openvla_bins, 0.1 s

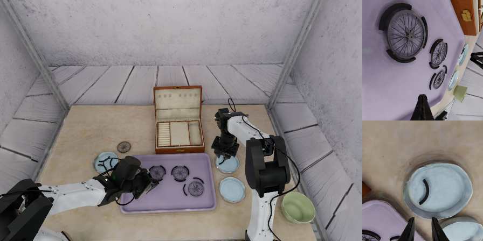R 182 161 939, 0 67 75, 90 33 -29, 24. L -100 250 852, 62 18 76, 60 -74 -30, 0. Camera 869, 1 -66 -75

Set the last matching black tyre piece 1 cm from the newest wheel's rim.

131 129 131 128 130 130 67 128 128 128 128 128 128 0
